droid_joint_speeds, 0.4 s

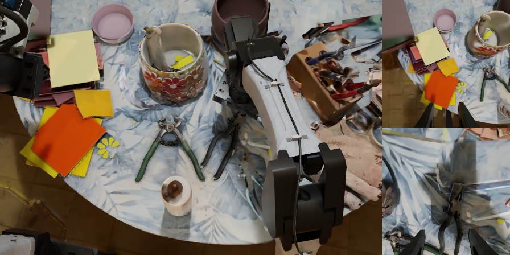R joints 22 124 105 -68 1 36, 403 -91 83, 6 1 -100, -25 -97 -3, 55. L joints 5 78 92 -75 4 5, 304 266 293, 50 -2 -87, -2 -100 1, 32. Camera 60 -55 870, 32 7 -94, 20 -98 0

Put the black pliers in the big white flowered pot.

[-0.04, 0.09, -0.02, 0.01, -0.01, 0.03, 0.40, 0.00, 0.00, 0.00, 0.00, 0.00, 0.00, 0.65]
